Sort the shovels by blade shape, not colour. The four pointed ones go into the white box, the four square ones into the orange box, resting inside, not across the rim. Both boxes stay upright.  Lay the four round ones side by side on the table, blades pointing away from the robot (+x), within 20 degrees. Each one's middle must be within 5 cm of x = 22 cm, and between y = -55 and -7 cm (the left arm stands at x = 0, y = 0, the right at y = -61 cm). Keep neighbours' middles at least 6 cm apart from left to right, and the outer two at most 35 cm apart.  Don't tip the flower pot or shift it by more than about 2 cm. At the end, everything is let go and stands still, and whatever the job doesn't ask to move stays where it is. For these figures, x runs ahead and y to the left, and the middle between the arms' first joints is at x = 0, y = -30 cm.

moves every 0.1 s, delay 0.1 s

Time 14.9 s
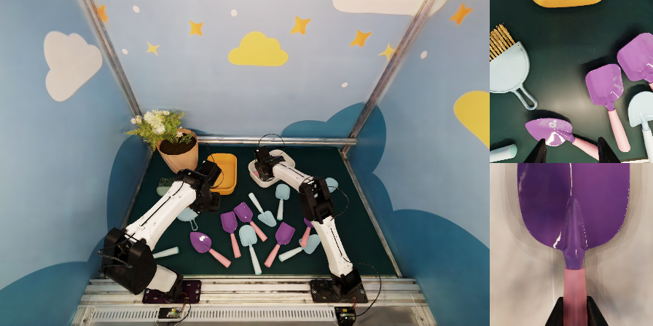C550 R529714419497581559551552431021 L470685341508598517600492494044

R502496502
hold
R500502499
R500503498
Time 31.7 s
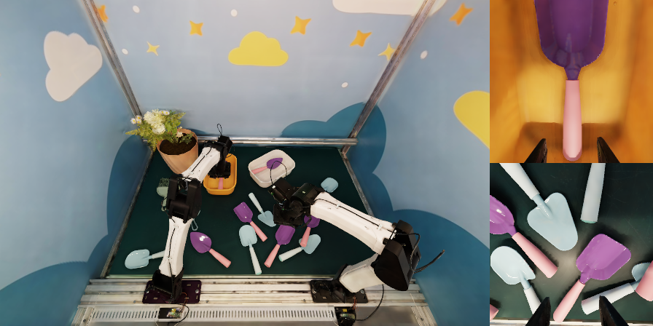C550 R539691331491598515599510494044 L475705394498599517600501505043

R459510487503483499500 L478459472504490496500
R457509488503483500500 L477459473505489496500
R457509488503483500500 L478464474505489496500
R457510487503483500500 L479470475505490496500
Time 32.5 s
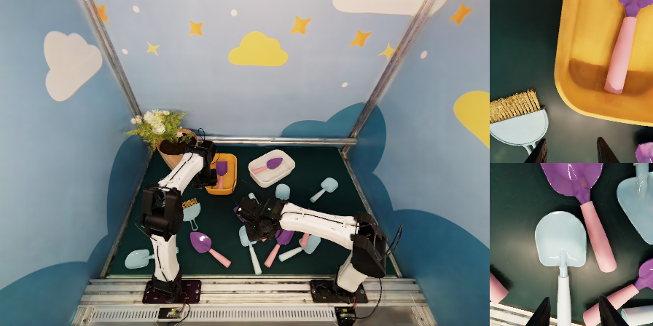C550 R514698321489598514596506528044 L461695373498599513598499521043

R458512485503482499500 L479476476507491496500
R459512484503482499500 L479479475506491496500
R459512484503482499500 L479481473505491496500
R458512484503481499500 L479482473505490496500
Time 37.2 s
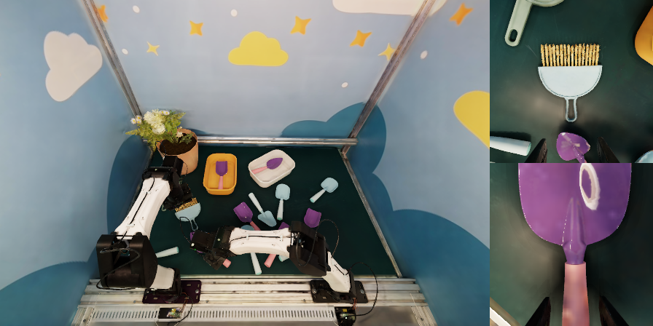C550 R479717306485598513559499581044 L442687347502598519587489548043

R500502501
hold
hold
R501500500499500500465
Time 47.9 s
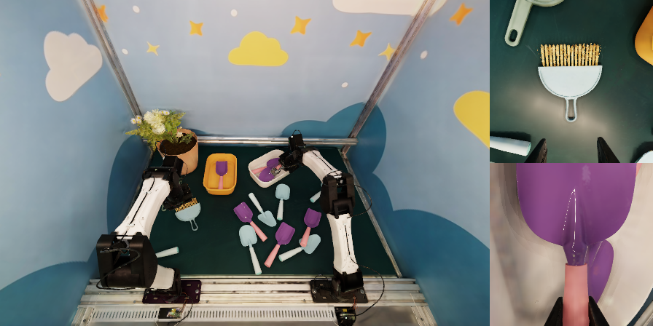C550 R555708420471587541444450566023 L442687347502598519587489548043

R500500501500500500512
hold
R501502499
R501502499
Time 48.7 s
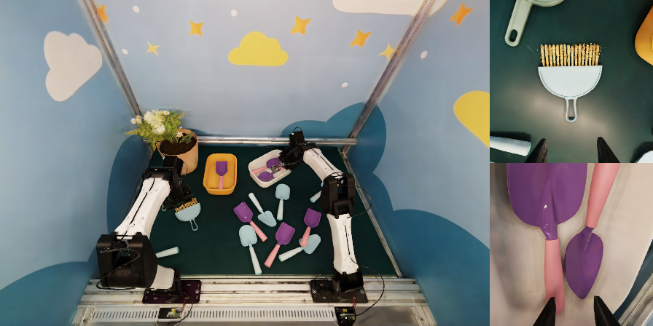C550 R555701422470585543445448565037 L442687347502598519587489548043

R494473479490517508506
R491477473488520510500
R484482469489523511500
R482487467489524511500
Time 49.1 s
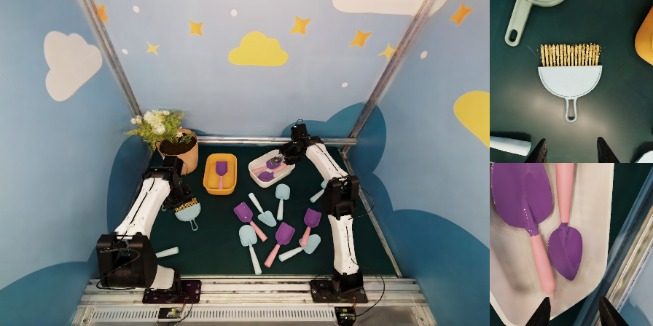C550 R553689418469584545460446574044 L442687347502598519587489548043

R482497466489525511500
R483502471490526511500
R484507473491527511500
R484507475492527512500
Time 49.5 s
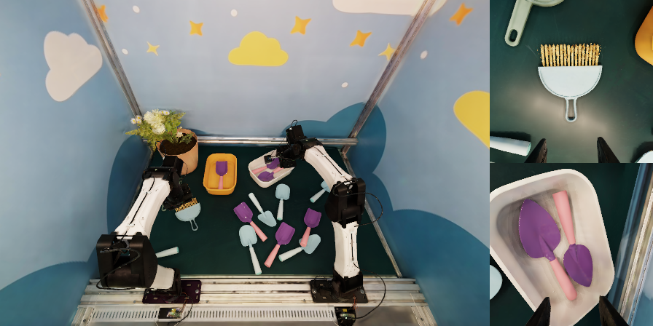C550 R546685407469585542483451586044 L442687347502598519587489548043

R483507475493527512500
R482507476494527512500
R481508477494528512500
R481510476494528512500
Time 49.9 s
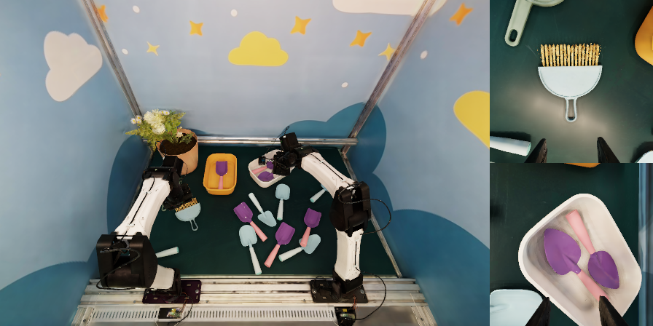C550 R539687397469585542509459591044 L442687347502598519587489548043

R482513476494528513500
R483514476495528513500
R483515478495528513500
R482516479495528513500
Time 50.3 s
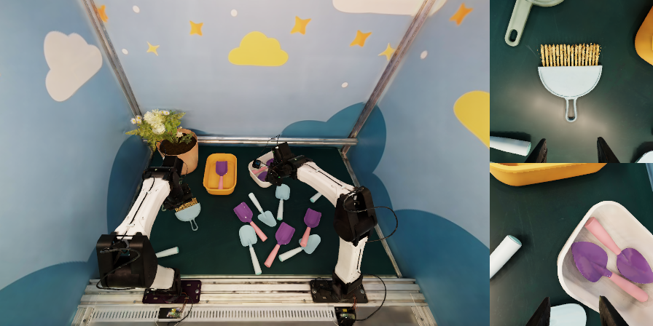C550 R532690386469585543535469588044 L442687347502598519587489548043

R482517480495528513500
R483519480495528513500
R485520481496528513500
R486521483496528514500
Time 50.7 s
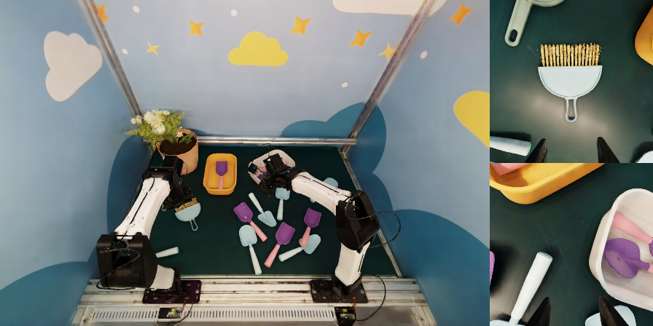C550 R524695377469585543558481579044 L442687347502598519587489548043

R492514492498521510500
R493514496499520509500
R495513498499519509500
R496518495499518508500
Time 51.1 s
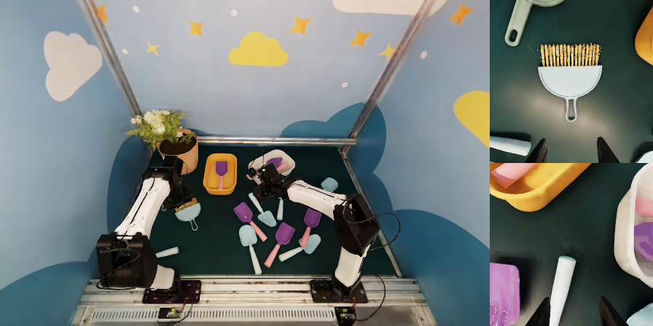C550 R520700372468584545574492567044 L442687347502598519587489548043

R497519495499514506500
R499516500501511504500
R501514504502508502500
R503515504502507501500
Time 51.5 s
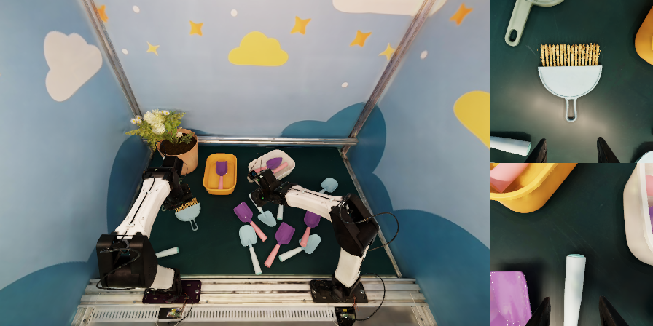C550 R518704370468583546582499558044 L442687347502598519587489548043

R503518502501505500500
R503521501500505499500
R503522501500504499500
R503521501500503498500
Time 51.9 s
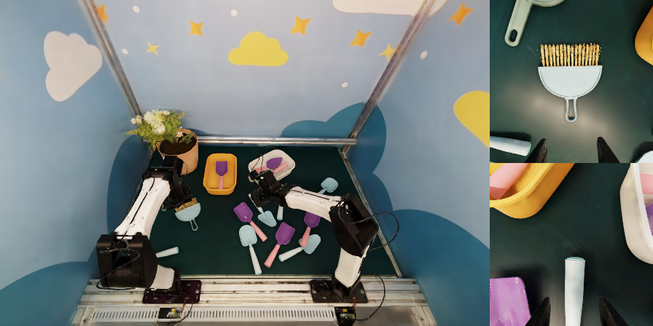C550 R518704370467581548584502554044 L442687347502598519587489548043

R504521500500503497500
R504520499499502496500
R505520499499502496500
R505521499499501495500
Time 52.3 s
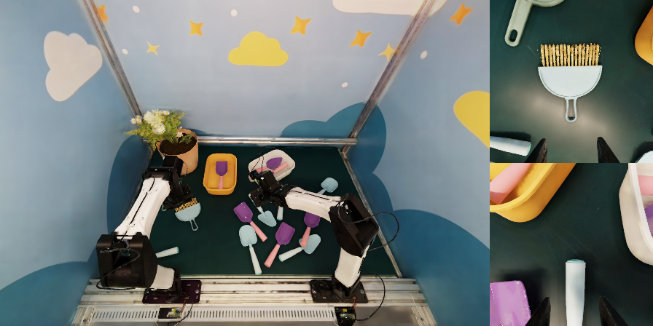C550 R518704371466580549585503553044 L442687347502598519587489548043

R505521499499501495500
R505519499499501496500
R504512499500501497500
R502503501
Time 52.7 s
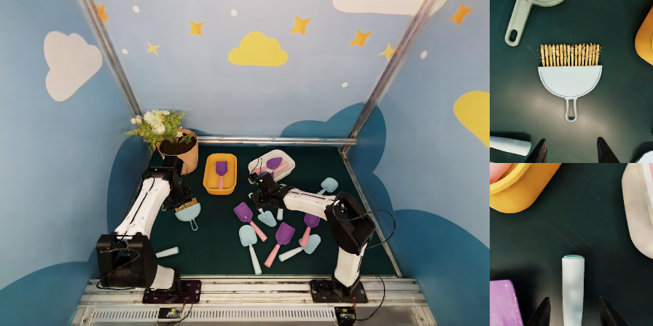C550 R519709370469582548585501552044 L442687347502598519587489548043

R499498502
R499498501
R499498500
hold
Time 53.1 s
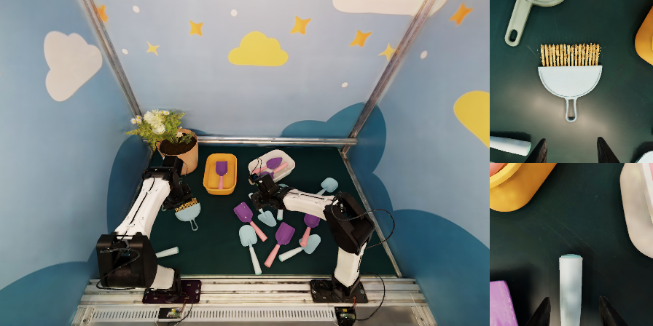C550 R519710370470582549585500552044 L442687347502598519587489548043

hold
R499506500
R498511500500501500500
R497515500
R498517499499502500500
R499514500
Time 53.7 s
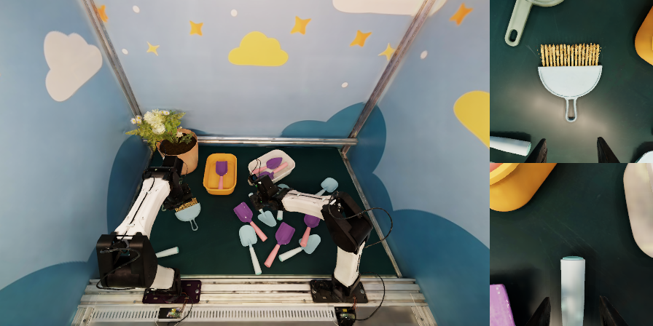C550 R518712370470582550585499552044 L442687347502598519587489548043

R499511501
R500510502
R500511501
R501511500
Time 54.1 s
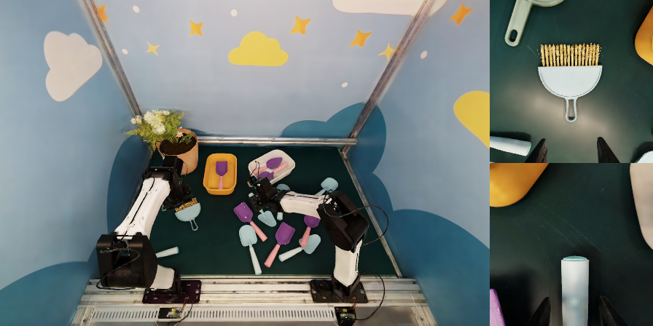C550 R518715370471582550586500551044 L442687347501598519587489548043

R501508500
R501505500
R501504500
R501504500
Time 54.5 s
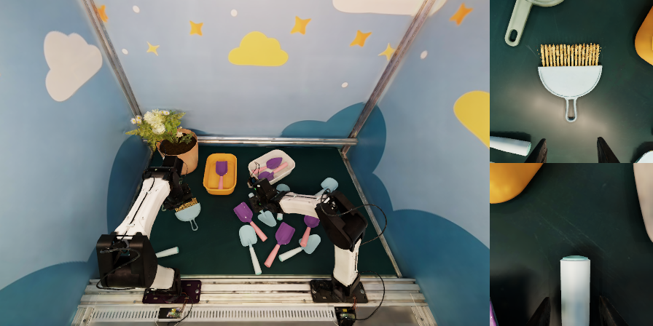C550 R518717370470581550586500551044 L442687347501598519587489548043

R501504499
R501503499
hold
hold
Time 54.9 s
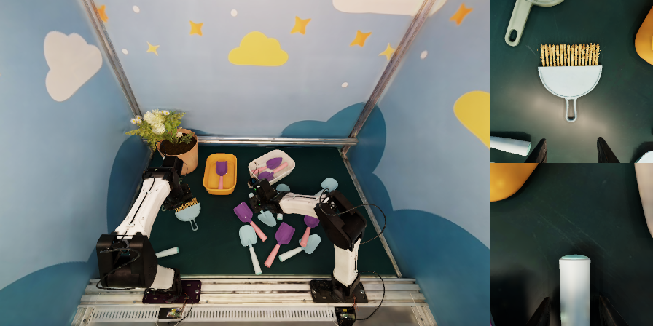C550 R518718370471582550586500551044 L442687347501598519587489548043

hold
R500500500500500500465
R500500500500500500465
R500500500500500500481
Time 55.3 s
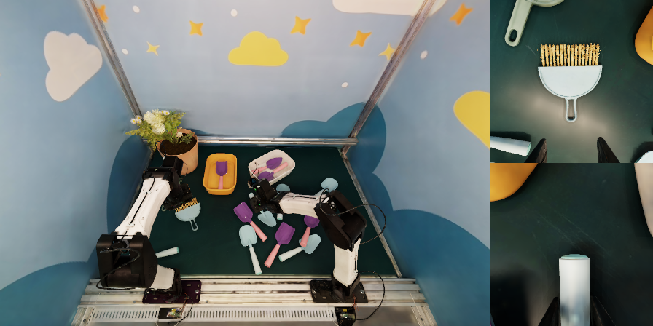C550 R518718370471582550586500551025 L442687347501598519587489548043

R500500500500500499488
R500500500500500499488
R500500500500500500488
R500490500
R500481500
R500467500
R500455500
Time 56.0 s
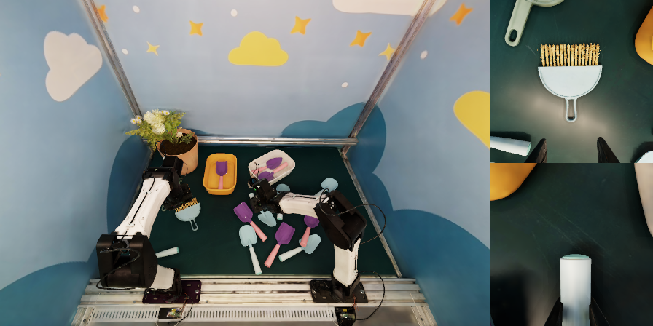C550 R518718370472582549586500550022 L442687347501598519587489548043

R499455502
R497461503503500502490
R498473502
R500482501
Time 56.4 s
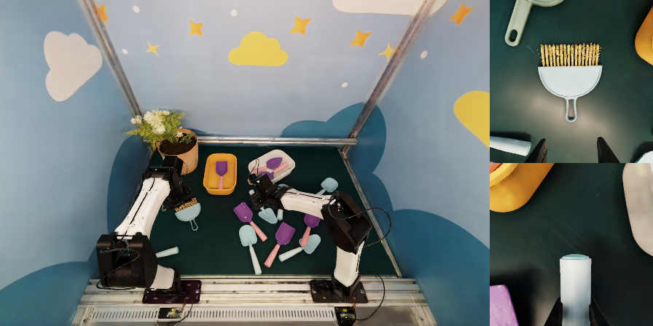C550 R518711370472583548586499550022 L442687347501598519587489548043

R499482501
R497481502502500502490
R496481503503500503490
R496483504503500503490
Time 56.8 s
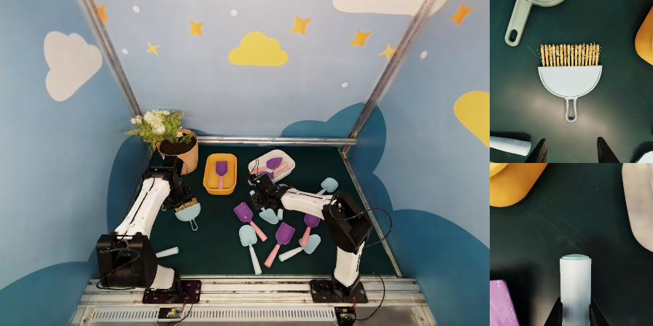C550 R519710370473584548586499550022 L442687347501598519587489548043

R497490502
R499497501
R500502500
R500503500
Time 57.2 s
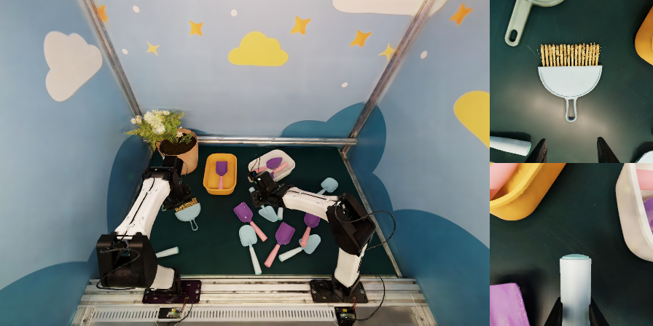C550 R518706371471582550586500550022 L442687347501598519587489548043

R500503500
R500503500
R500502500
R500502500
R500502500
R500502500
R500502500
R500502500
R500502500
R500502500
R500502500
R500502500
R500502500
R504489504498507501490
R507475508496513502490
R515468518495521504490
R522470523494525504490
R533481526492528503490
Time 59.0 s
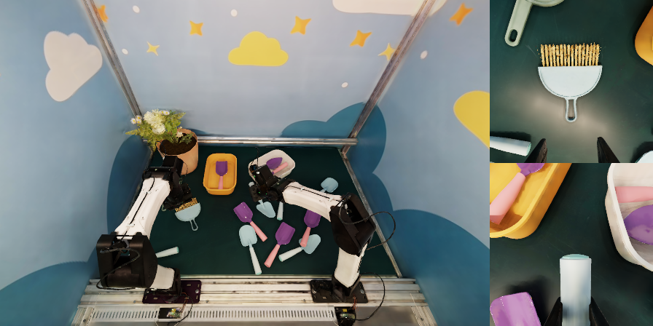C550 R517697374472581552591505541022 L442687347501598519587489548043

R539491527491529501490
R540500527491529501490
R539503527491529501490
R538503528493529502490
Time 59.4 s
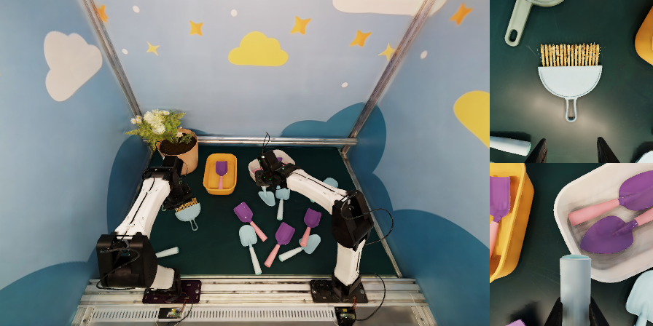C550 R525689386482582554598512514022 L442687347501598519587489548043

R537502530494529502490
R538503530496529503490
R538505531496529503490
R538508530497529503490
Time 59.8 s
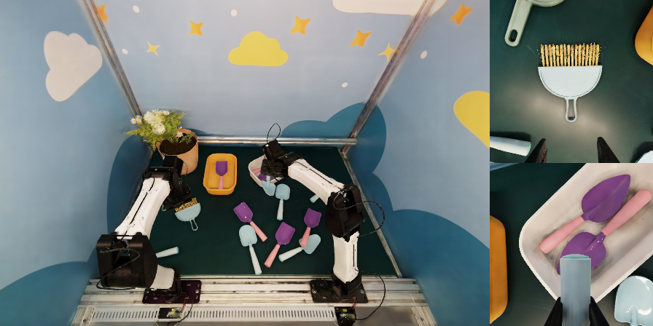C550 R534687397493583555597518486022 L442687347501598519587489548043

R538509532498528503490
R530509520498521501490
R530510521498521501490
R530510523499522501490
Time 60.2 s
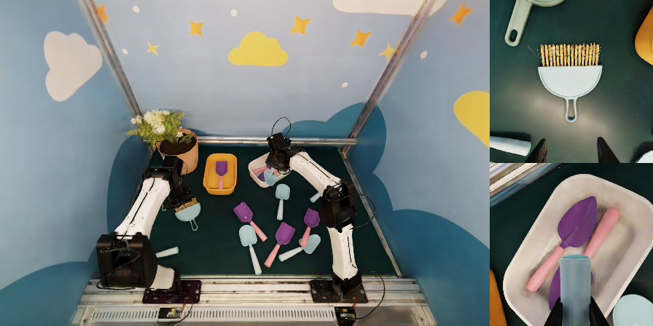C550 R543688408502583555590523463022 L442687347501598519587489548043

R525509521500519501490
R531515522500521501490
R534518523500524501490
R533520526502526502490
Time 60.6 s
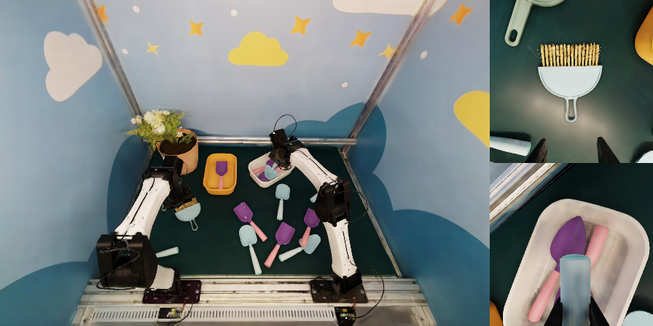C550 R549689416509582556580527447022 L442687347501598519587489548043

R533524524502527503490
R526531513501523501490
R519533506501518500490
R513526501501512499490
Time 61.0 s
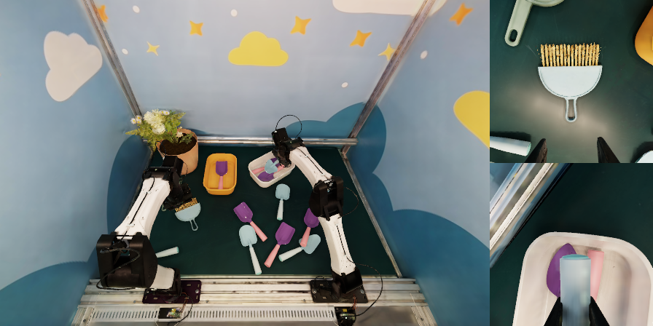C550 R555694424517581556565533432022 L442687347501598519587489548043

R509524499501508498490
R506521498501505498490
R505518497501504498490
R504514497501503498490
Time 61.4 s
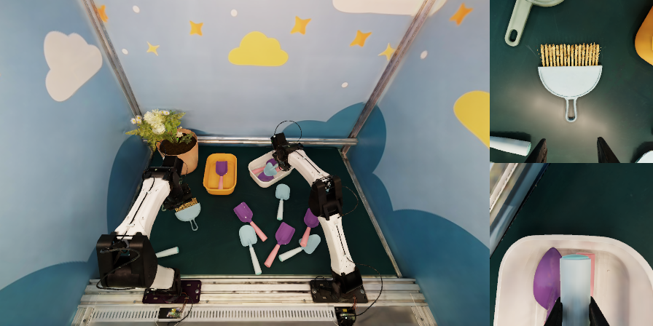C550 R557702423521582553560532427022 L442687347501598519587489548043

R503507498502502498490
R502504498503502498490
R501503497502501498490
R501501497502501498490
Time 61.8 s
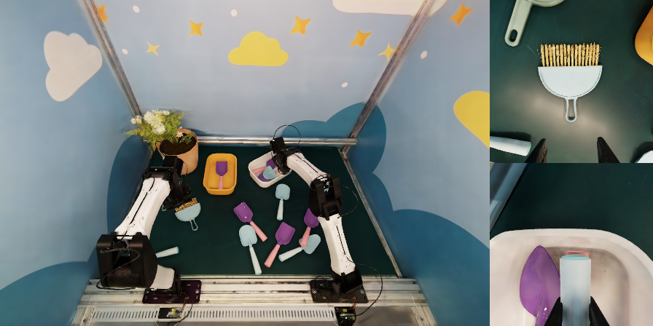C550 R557708422521582552559532426022 L442687347501598519587489548043

R502496498503501498490
R503495498503501498490
R504493498502501497490
R504492497
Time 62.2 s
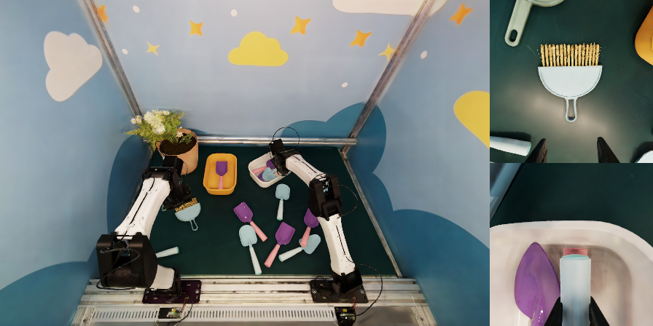C550 R557710422521582553559532426022 L442687347501598519587489548043

R504492497
R504492497
R504492497
R503492498
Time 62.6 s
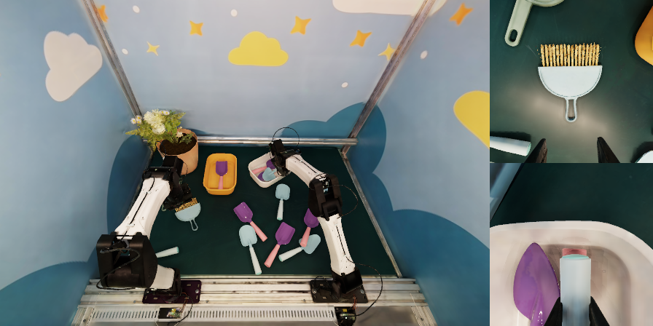C550 R557710422523582553559532426022 L442687347501598519587489548043

R502493499
R501495499
hold
hold
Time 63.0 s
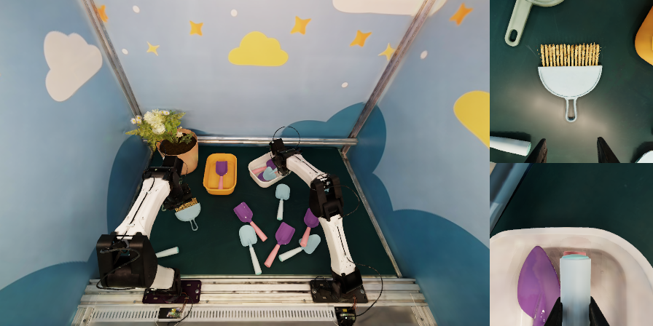C550 R558707422524580554559533426022 L442687347501598519587489548043

R500503499
R500502500
R500502500
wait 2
R500501500500500501514 L502500499500501501500
R500501500500500501514 L505500497
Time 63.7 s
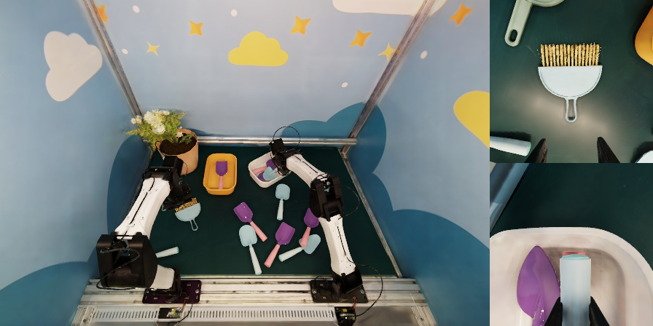C550 R558707422524581554559532426023 L442687347501598519587489548043

R500487500500500501512 L512502493500502501500
R500473500 L520503488500502502500
R503460497499501502510 L525504484500502502500
R505451494499501503509 L526502484
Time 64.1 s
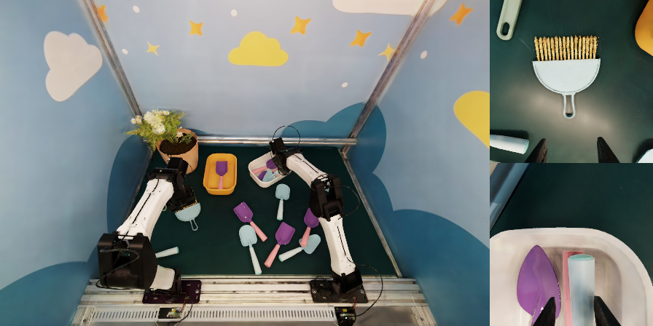C550 R558704422524581554559531426037 L446689345501598517589491545043

R512457483496502503505 L525502484502499501500
R517464474494502504500 L524504484502499501500
R524471469493503505500 L525505485502499502500
R528477467493503506500 L524505485502498502500
